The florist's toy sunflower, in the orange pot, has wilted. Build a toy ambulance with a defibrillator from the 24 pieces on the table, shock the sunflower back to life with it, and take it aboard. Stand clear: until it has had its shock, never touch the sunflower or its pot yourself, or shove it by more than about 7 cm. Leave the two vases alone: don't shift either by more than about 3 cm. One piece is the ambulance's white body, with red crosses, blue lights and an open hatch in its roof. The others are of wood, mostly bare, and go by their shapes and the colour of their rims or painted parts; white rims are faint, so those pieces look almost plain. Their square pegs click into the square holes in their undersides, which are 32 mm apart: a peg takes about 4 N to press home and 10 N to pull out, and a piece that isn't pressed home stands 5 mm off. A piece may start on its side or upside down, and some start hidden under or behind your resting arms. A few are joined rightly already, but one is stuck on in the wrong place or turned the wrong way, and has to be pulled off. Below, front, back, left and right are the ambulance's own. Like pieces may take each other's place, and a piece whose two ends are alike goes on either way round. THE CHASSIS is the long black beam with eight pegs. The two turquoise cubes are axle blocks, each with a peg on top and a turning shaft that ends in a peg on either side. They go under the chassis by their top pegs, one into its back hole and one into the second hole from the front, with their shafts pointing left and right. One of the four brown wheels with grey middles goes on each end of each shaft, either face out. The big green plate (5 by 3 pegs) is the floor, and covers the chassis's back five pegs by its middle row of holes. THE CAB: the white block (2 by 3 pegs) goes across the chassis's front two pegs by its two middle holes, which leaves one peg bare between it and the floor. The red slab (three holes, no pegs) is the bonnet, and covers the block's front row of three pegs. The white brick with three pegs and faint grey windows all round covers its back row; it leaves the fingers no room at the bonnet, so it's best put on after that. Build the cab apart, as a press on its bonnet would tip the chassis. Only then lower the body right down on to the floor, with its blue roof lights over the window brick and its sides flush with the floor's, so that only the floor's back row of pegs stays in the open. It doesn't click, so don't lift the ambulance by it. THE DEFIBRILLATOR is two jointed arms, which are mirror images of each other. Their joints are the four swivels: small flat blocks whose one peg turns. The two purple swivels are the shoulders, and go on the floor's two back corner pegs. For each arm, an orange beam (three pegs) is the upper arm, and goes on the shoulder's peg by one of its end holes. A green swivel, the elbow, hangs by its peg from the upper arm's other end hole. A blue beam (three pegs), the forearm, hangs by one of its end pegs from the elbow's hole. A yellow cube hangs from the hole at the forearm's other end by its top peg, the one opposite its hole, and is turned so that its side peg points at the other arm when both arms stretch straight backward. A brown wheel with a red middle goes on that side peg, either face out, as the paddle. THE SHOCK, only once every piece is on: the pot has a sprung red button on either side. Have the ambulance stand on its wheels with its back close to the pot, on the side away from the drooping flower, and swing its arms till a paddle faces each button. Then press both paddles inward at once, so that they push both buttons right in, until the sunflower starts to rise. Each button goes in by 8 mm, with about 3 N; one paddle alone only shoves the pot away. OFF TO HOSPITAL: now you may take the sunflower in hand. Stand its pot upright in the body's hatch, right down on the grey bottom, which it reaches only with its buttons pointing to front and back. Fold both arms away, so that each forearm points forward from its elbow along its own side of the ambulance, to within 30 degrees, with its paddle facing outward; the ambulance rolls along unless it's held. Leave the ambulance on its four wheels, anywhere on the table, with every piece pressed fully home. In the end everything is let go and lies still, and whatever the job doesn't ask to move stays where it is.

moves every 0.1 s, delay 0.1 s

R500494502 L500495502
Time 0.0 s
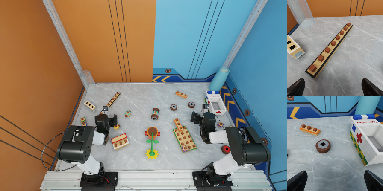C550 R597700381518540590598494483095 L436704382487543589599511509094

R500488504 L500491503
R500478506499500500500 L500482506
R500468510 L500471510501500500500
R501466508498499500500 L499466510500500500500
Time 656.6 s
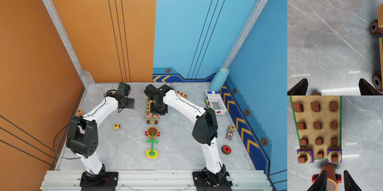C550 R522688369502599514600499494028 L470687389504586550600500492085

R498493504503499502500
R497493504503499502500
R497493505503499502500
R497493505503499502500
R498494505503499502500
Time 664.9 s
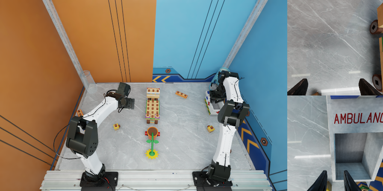C550 R623697399501600501600499497029 L470687389504586550600500492085

R500503497
R499502498
hold
hold
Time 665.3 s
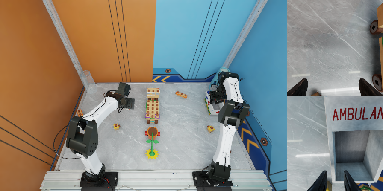C550 R624698398499600499600501496029 L470687389504586550600500492085

R499498501
R499498501
R500498501
R499503500
R498507500
R498511500
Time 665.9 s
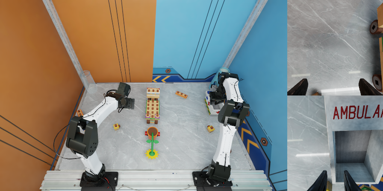C550 R623701397498600496600501496029 L470687389504586550600500492085

R499505504503500499500
R500497507505500498500
R500493509506500498500
R500494507506500498500
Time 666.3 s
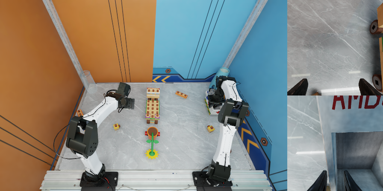C550 R623707396498600494600502496029 L470687389504586550600500492085

R500495505505500498500
R500492505505500498500
R501489507506500498500
R501488507506500498500
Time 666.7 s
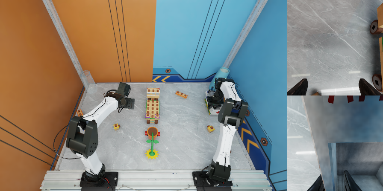C550 R623711396498600493600502496029 L470687389504586550600500492085

R500487505506500498500
R500486505505500498500
R500485504505500498500
R500485504504500499500
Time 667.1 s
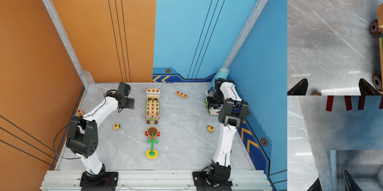C550 R623711396498600495600502496029 L470687389504586550600500492085

R500485504504500499500
R500484504504500499500
R500485504504500499500
R500485504504500499500
R500485504504500499500
R500484504504500499500
R500484504504500499500
R500485504504500499500
R500485504504500499500
R500485504504500499500
R500485504504500499500
R500485504504500499500
R500486504504500499500
R500489503503500499500
R500494502
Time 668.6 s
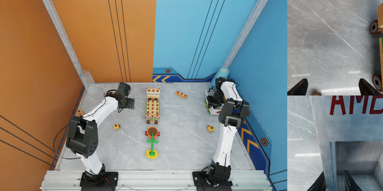C550 R623708397499600498600501496029 L470687389504586550600500492085

hold
hold
hold
R499500501500500500471
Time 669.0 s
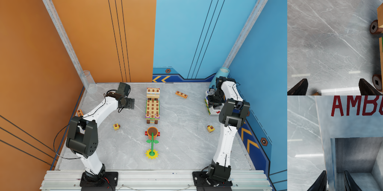C550 R623707397499600498600501496029 L470687389504586550600500492085

R499500501500500500471
R500500501500500500489
R500500501500500500492
R500500501500500500492
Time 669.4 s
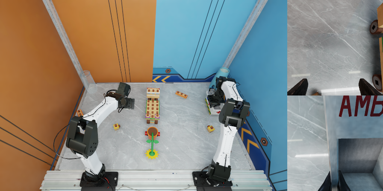C550 R623707397499600498600501496008 L470687389504586550600500492085

R499500501500500500492
R500501501
R500501500
R500500501
R500501501
R500493501
R500486502501500499492
R493477504502505499492
R485473505502510499492
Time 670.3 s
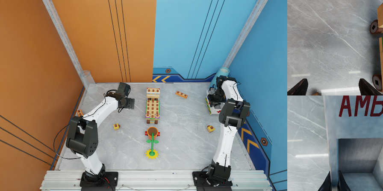C550 R623705397499600499600501496008 L470687389504586550600500492085

R469477505501520499492
R455481507501527499492
R448489506500533500492
R448491506500536500492
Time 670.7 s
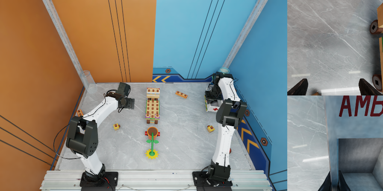C550 R614699400499600500598501480008 L470687389504586550600500492085

R465500505501531499492
R481509504501524499492
R495514502501516499492
R501514503502510499492
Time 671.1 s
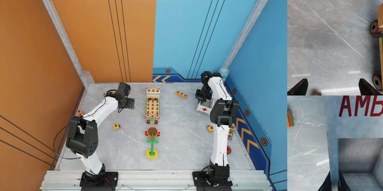C550 R600701400499600498589500455008 L470687389504586550600500492085

R503506506503506498492
R503498507504503498492
R503495507504502498492
R504495506504502498492
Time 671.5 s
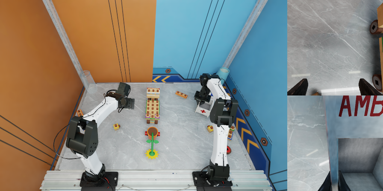C550 R600704400499600498588500452008 L470687389504586550600500492085

R504495505503502498492
R504495505503501498492
R503495504503501498492
R503495504503501498492
R503495504503501498492
R504495504503501498492
R504495503503501498492
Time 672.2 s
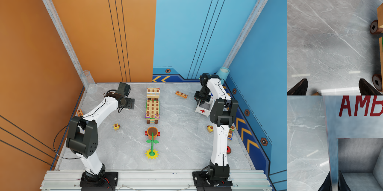C550 R600704401499600499587500452008 L470687389504586550600500492085

R503496503
R502497502
R502499501
R503500501
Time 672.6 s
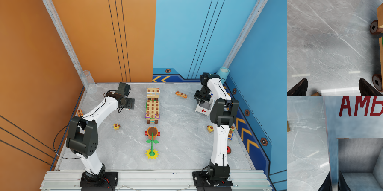C550 R600703401499600501587501451008 L470687389504586550600500492085

R503500501
R502499501
R502499501
R502499501
R503499501
R503499501
R502499501
R502499501
R502500500
hold
R501502499498500500492
R500505498496500501492
R500505498496500501492
R500511497495500502492
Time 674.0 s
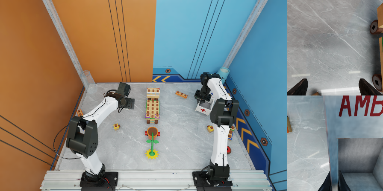C550 R600701402499600502587502451008 L470687389504586550600500492085

R499518494492500503492
R499522493491500503492
R499525494491499503492
R499527494492499502492
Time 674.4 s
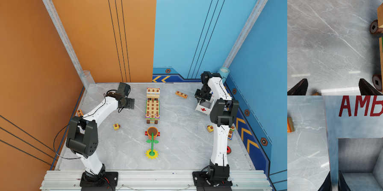C550 R600701401498600500587502451008 L470687389504586550600500492085

R499527495492499502492
R500526496494499502492
R500527496494499502492
R500526496494499501492
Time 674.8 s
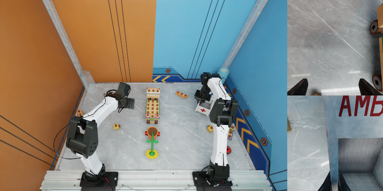C550 R600703401497600499587502451008 L470687389504586550600500492085

R500524496494499501492
R500522497495499501492
R500522496494499501492
R500522496494499501492
R500522496494499501492
R500522496494499501492
R500522496494499501492
R500522496494499501492
R500522496494499501492
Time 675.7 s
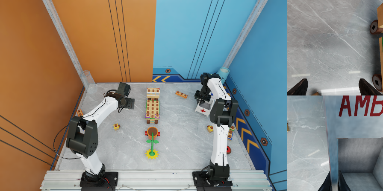C550 R600704401497600498587502451008 L470687389504586550600500492085

R500519497495499501492
R500512497497499501492
R500500500500500500492
hold
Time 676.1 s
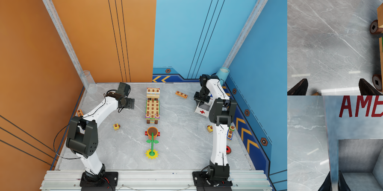C550 R600707400497600495587500451008 L470687389504586550600500492085

hold
hold
R500500500500500500516
R500500500500500500516
R500500500500500500514
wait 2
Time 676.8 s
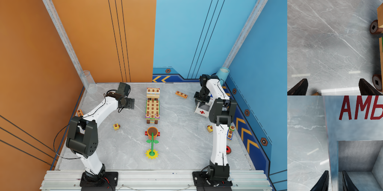C550 R600707400497600495587500451023 L470687389504586550600500492085

hold
R500494500
R500487501
R501473501502500500500
R501463499503500500500
R502466491503490503500
R504469486504481506500
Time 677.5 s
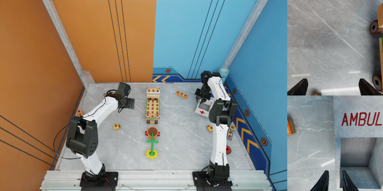C550 R600699403497600501588503452023 L470687389504586550600500492085

R505476481505470509507
R505476481509464510507
R504478485513459511500
R501480490517456511500
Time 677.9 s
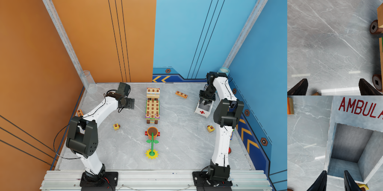C550 R604697395488599499597511478029 L470687389504586550600500492085

R501483493519455511500
R500485493521455511500
R500484493523455510500
R500483492525455509500
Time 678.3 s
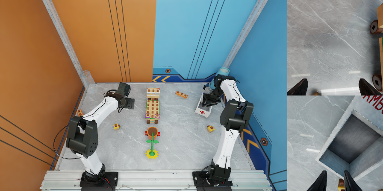C550 R606696391478598504597521515029 L470687389504586550600500492085

R499482493527455508500
R499482493528456507500
R499483493529457506500
R498484492530457505500
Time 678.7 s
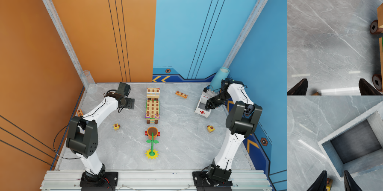C550 R609695386467594512578520559029 L470687389504586550600500492085

R494491495528462504500
R489497499526468503500
R485502505520478503500
R485503508515486502500
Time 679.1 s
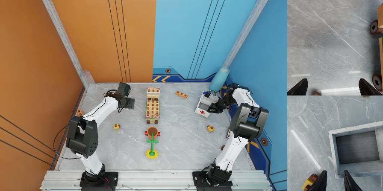C550 R610698383460590519556508582029 L470687389504586550600500492085

R487496509511492502500
R489492507508495502500
R489489505506497503500
R490489502505498503500
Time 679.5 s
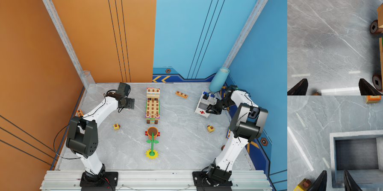C550 R609700385459589522552502586029 L470687389504586550600500492085

R490489501504498503500
R490490500503498503500
R490489500503498503500
R490489500503498503500
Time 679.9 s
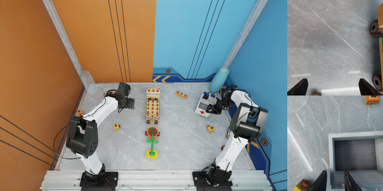C550 R609700386459589523551502586029 L470687389504586550600500492085

R489489500503498503500
R490489500503498503500
R490489500503498503500
R490489500503498503500
R490489500503499503500
R490489500503499503500
R491490499502499503500
R492491499502499503500
R492491499502499502500
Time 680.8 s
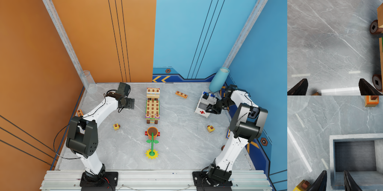C550 R608699386459588523551501586029 L470687389504586550600500492085

R492492499502499502500
R493492499
R493492499
R493492499
R493492499
R493492499
R494492499
R496495499
R498498499
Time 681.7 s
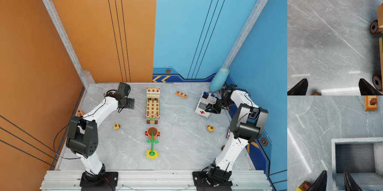C550 R607697386457587525550500587029 L470687389504586550600500492085

hold
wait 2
R495507500499500502500
R491512501499499502500
R491513502
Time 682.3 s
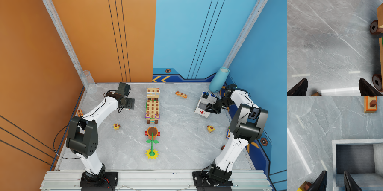C550 R606698386456587524549501587029 L470687389504586550600500492085

R493514504
R495514505
R497515505
R496515505
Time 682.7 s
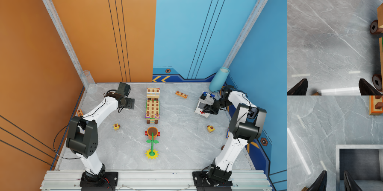C550 R603700386456586524548500588029 L470687389504586550600500492085

R497515505
R497517505
R497518505
R498516504
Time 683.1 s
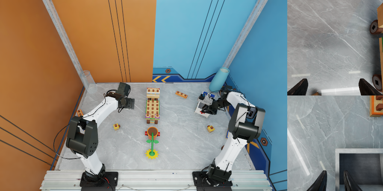C550 R602701387456586525548499588029 L470687389504586550600500492085

R499515502497501502500
R501515501497501502500
R501515500497501502500
R501515500497501501500
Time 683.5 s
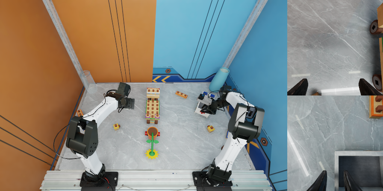C550 R601702388456586526548498588029 L470687389504586550600500492085

R501514500497502501500
R502514500496502501500
R502513500497502501500
R502513500497501501500
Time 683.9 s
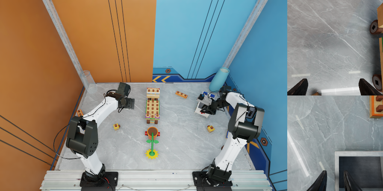C550 R601702388455586526548498588029 L470687389504586550600500492085

R502513500497501501500
R502513500497501501500
R502512500497501501500
R502513500497501501500
R502513500497501501500
R502513500497501501500
R502513500497501501500
R502513500497501501500
R502511500497501501500
R501507500
R501502501
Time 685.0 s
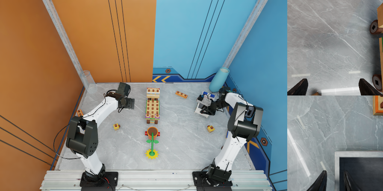C550 R601705388455586524548501588029 L470687389504586550600500492085

hold
R502500501
R502500501
R502499501
hold
R502499501
hold
R501499501500501500471
R501499501500501500471
